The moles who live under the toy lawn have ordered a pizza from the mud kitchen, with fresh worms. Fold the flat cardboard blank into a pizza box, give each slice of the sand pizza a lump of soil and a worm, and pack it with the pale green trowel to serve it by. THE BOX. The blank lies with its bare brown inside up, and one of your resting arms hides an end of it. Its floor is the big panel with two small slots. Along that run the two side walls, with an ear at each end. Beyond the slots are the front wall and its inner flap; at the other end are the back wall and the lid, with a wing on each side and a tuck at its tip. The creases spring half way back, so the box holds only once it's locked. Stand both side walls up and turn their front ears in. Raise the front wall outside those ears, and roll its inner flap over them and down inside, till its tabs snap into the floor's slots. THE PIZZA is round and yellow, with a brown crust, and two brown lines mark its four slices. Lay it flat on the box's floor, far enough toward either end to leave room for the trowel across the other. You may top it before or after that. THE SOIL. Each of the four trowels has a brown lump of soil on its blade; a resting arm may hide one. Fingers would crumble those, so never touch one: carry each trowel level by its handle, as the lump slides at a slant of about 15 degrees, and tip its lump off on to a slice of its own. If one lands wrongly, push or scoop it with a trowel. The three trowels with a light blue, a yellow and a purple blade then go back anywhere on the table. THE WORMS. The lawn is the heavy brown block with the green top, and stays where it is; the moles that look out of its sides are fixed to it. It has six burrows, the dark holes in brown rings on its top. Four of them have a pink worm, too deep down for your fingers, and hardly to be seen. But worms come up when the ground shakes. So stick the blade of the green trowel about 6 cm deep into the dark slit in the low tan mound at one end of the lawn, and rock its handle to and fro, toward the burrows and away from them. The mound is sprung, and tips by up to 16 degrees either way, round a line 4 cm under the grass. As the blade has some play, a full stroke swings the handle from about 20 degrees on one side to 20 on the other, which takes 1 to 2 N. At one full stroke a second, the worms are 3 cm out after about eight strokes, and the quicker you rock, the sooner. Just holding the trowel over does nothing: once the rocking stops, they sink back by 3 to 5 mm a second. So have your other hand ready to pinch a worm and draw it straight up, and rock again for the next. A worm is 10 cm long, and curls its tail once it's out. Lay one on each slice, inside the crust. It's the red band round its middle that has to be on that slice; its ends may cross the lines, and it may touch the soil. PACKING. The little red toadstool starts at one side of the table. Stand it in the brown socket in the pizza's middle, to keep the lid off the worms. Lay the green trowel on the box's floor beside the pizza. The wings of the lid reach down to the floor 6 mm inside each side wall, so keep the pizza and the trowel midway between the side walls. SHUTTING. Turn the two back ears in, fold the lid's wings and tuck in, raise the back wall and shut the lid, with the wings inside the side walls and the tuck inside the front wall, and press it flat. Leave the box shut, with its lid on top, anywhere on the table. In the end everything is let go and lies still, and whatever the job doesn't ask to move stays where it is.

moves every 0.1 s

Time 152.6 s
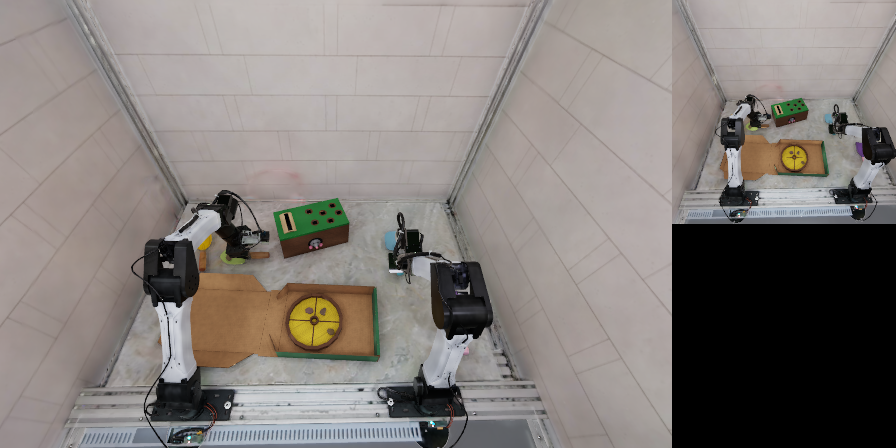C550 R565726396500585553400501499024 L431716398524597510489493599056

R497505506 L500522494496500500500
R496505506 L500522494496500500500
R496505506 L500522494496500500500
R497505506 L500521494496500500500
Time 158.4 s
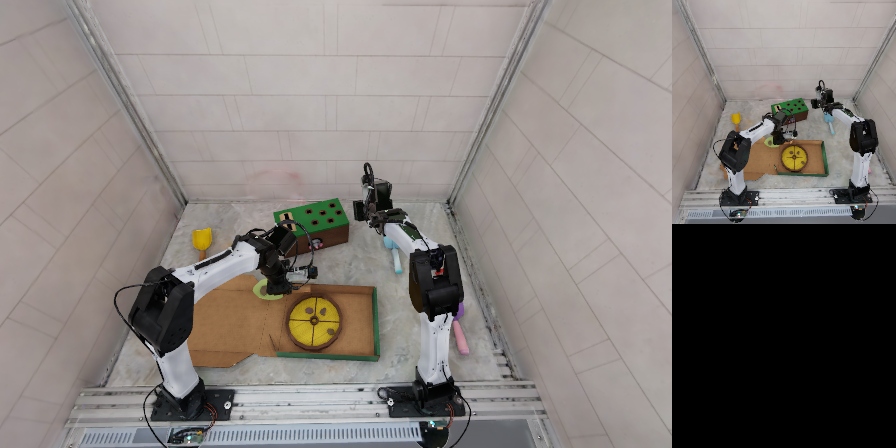C550 R531688435480559578403498477059 L475706354522598500487503599024

R500485504505501500500 L553475485509488498490
R500485504505501500500 L554474488509488497490
R500485504505501500500 L557473491509488497490
R500486503504501500500 L559475494508488497490
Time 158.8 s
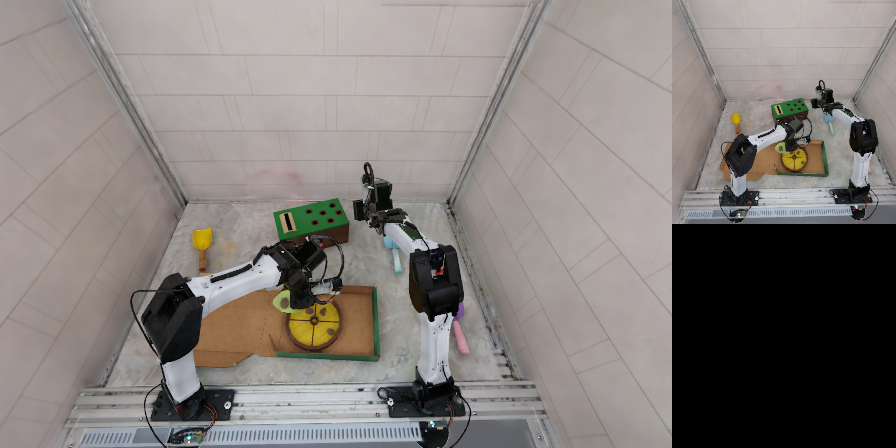C550 R531687435480559579403498477059 L493704345521598503484501599024

R500488502504501500500 L559478492507488497490
R500489502503500500500 L557479490506488498490
R499489502503500500500 L552476491506489496490
R499490501 L547474494507489493490
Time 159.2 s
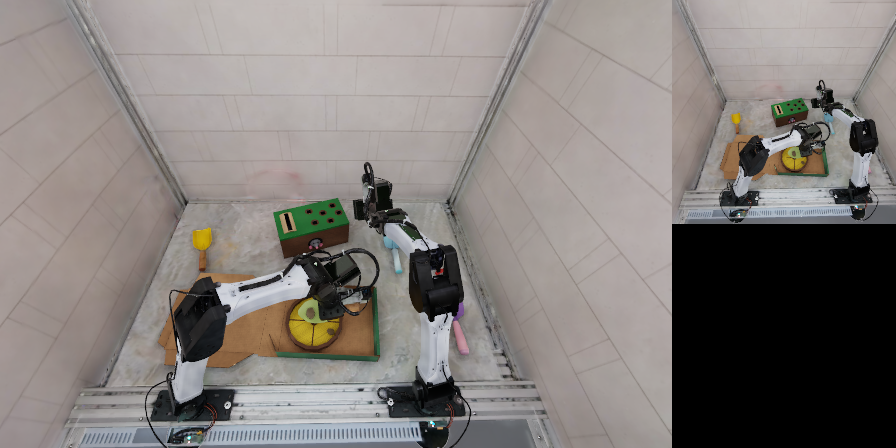C550 R531687436481558579403498477059 L512704337522598504480500598024

R499490501 L531476501508490488490
R499489501 L518479507509491483490
R499490501 L510482512510492478490
R499490501 L508476514511494473490
